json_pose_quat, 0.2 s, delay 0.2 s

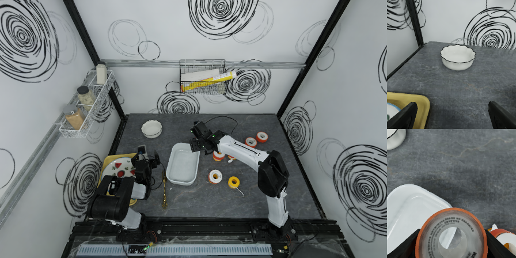R 401 33 139, 55 21 -81, 33 -94 -3, 73. L 356 317 104, 96 19 -22, 20 -98 3, 90. Camera -132 69 894, 64 -1 -77, 0 -100 1
{"right": {"position": [0.401, 0.033, 0.139], "rotation": [0.064, -0.938, -0.155, -0.304], "gripper": 0.073}, "left": {"position": [0.356, 0.317, 0.104], "rotation": [0.052, -0.777, -0.088, -0.621], "gripper": 0.090}}

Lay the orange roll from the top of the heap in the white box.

{"right": {"position": [0.388, 0.086, 0.129], "rotation": [0.039, -0.943, -0.137, -0.299], "gripper": 0.032}}
